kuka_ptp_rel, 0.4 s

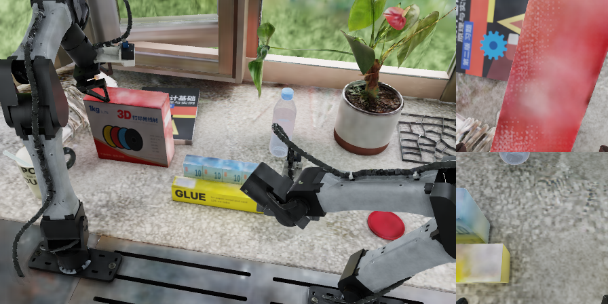R joints 69 66 35 -38 45 59, 192 -144 106, 75 -1 -66, 1 -100 2, 92. L joints 13 103 112 -88 18 86, 358 336 240, 24 -26 -93, -95 -27 -17, 92. Camera -448 -105 833, 72 12 -68, 18 -98 2

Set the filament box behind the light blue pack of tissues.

R: GRIP(93.2)
L: PTP_REL {A1 0.39, A2 1.11, A3 1.21, A4 -0.66, A5 0.48, A6 5.76}
L: GRIP(93.2)
